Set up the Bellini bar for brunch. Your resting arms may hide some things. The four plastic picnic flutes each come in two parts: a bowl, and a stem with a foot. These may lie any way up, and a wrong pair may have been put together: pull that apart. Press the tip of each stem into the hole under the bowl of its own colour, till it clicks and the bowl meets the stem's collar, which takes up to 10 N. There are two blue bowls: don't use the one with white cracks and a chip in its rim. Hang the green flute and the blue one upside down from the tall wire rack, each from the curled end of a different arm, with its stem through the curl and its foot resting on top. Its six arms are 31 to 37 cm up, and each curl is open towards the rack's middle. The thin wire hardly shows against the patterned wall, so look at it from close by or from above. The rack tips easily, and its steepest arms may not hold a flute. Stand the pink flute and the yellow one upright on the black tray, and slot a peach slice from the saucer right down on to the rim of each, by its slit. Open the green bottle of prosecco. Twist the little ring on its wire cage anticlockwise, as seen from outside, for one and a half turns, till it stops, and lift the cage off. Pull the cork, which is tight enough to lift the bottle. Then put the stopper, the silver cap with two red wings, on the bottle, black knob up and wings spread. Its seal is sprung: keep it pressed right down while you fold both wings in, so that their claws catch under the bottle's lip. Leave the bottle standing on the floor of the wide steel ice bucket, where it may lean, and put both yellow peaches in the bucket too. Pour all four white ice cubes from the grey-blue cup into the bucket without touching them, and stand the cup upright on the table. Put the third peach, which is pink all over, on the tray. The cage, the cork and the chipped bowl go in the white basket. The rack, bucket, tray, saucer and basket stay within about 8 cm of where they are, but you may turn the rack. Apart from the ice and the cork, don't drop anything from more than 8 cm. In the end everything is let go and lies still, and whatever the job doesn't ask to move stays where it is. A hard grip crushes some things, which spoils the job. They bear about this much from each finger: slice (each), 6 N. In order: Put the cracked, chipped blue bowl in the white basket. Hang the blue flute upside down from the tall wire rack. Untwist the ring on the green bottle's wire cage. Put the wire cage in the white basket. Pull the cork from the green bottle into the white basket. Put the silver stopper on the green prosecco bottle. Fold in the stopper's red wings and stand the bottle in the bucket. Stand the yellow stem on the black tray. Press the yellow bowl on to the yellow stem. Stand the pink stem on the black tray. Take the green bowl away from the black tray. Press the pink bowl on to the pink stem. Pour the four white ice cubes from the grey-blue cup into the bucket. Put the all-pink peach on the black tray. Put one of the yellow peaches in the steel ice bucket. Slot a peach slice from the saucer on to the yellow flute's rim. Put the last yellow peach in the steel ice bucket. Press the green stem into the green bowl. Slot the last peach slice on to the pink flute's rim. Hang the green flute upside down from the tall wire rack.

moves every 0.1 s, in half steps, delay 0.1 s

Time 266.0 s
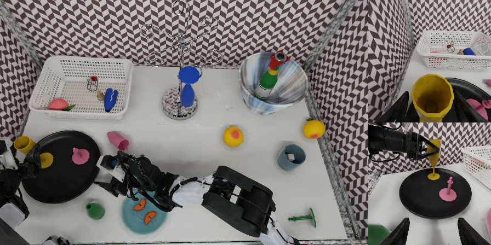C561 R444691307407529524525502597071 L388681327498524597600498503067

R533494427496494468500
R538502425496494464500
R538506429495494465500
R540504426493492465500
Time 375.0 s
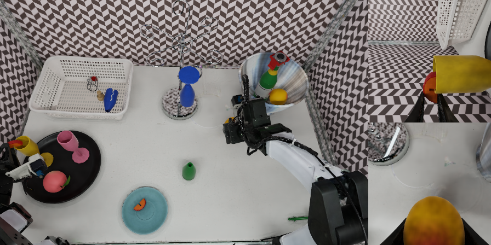C561 R553691353485582555597500526068 L380674322481505598504600496020

R517436475491514501490 L500494500505498504500
R532442481489524500490 L500492500505498504500
R545444486487532501490 L496488498
R546442493488532502490 L496490498
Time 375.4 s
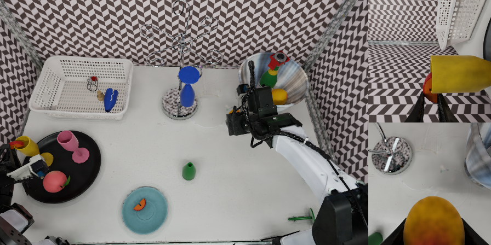C561 R554680353488583554598503518068 L381675322481504598504600497020

R557442504490538502490 L496492500
R566456503486540503490 L497492501
R562470502482536501490 L497492501
R569474507482538501490 L498492499
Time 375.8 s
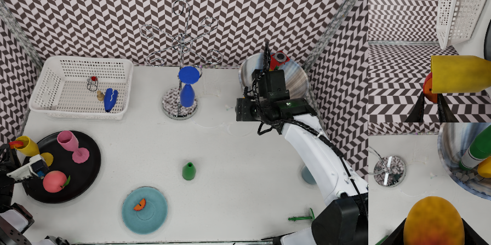C561 R562668358494583556600507500068 L380675322481504598504600497020

R572476510482538501490 L498492499
R568480509484536502490 L496492498
R571482512484538502490 L496492498
R574488514484538502490 L496492500
